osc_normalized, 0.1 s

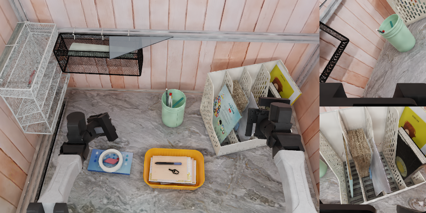R 342 -314 239, 76 -3 -65, -4 -100 0, 74. L 391 255 210, 78 -53 -33, -57 -42 -71, 25. Camera -192 26 1134, 57 2 -82, 4 -100 0

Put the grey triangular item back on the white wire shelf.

[0.000, 0.000, 0.000, 0.000, 0.000, 0.000, -1.00, 0.072, -0.020, 0.137, 0.084, -0.131, 0.004, 0.31]
